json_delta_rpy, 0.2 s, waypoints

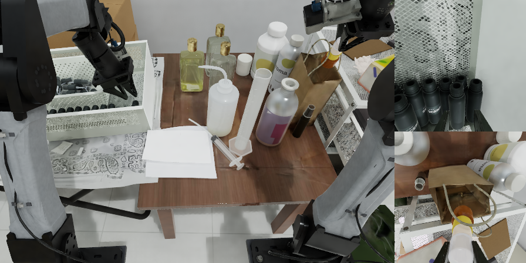R 358 -340 267, 31 -3 -95, 95 -2 31, 23. L 412 146 80, 0 -34 -94, 2 -94 34, 27. Camera -98 -1 554, 62 -5 -78, -5 -100 2

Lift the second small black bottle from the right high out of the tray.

{"right": {"position": {"x": 12.2, "y": 4.3, "z": 10.1}, "rotation": {"roll": 0.4, "pitch": -1.5, "yaw": 1.4}, "grip": 0.13}, "left": {"position": {"x": 4.1, "y": 5.5, "z": 7.0}, "rotation": {"roll": 0.4, "pitch": -1.6, "yaw": 0.4}, "grip": 0.31}}
